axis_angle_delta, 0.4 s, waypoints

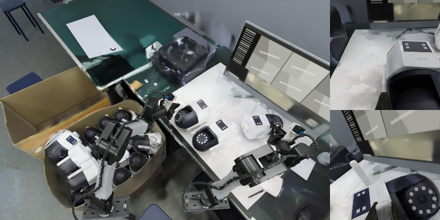R 269 -596 169, 98 -17 -12, -20 -92 -34, 16. L 462 -146 130, 47 -86 -22, -88 -48 1, 0. Camera -126 -44 981, 55 -3 -83, -7 -100 -1

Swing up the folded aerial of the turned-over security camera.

right position: -0.1 2.0 0.9; rotation: -0.99 -0.14 0.00 13.5; gripper: 0.3
left rotation: 0.75 -0.61 0.25 0.1
